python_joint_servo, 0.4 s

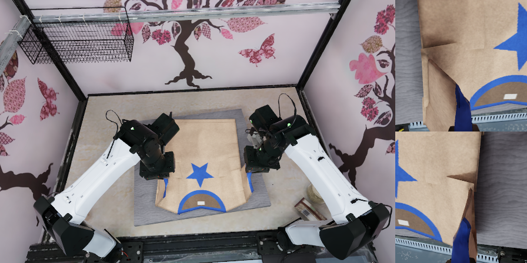R joints 23 79 83 -89 -15 26, 196 -174 227, -1 27 -96, -4 -96 -27, 12. L joints -41 91 95 -90 7 -43, 196 100 222, -2 -14 -99, 4 -99 14, 12. Camera -97 3 922, 54 -2 -84, -6 -100 -1
right.servo_j([0.409, 1.379, 1.446, -1.548, -0.261, 0.451])
right.gripper.move(0.012)
left.servo_j([-0.713, 1.594, 1.663, -1.565, 0.120, -0.751])
left.gripper.move(0.012)

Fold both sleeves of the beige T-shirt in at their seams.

right.servo_j([0.463, 1.404, 1.479, -1.550, -0.241, 0.531])
right.gripper.move(0.000)
left.servo_j([-0.831, 1.731, 1.607, -1.559, -0.092, -0.938])
left.gripper.move(0.024)
